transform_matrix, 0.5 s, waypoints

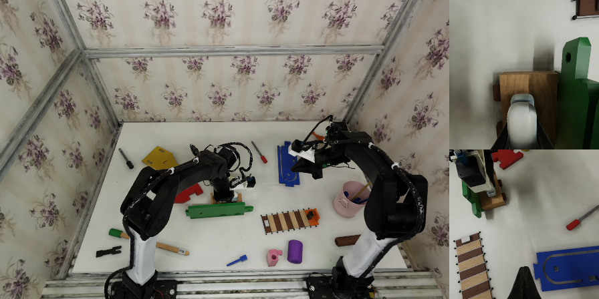R 358 -205 152, 15 69 -71, 97 -23 -1, 0. L 306 34 50, 2 -26 -96, -100 -8 0, 22. Camera -149 59 875, 64 -2 -77, -2 -100 0
right matrix: 0.168 0.974 0.151 0.358 0.685 -0.226 0.693 -0.205 0.709 -0.013 -0.705 0.152; gripper: 0.000
left matrix: 0.073 -0.997 0.020 0.306 -0.962 -0.075 -0.263 0.034 0.264 0.000 -0.965 0.050; gripper: 0.022

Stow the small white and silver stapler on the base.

right matrix: 0.169 0.974 0.151 0.358 0.685 -0.226 0.693 -0.205 0.709 -0.014 -0.705 0.152
left matrix: 0.082 -0.996 0.016 0.307 -0.961 -0.084 -0.262 0.035 0.263 0.006 -0.965 0.047; gripper: 0.014
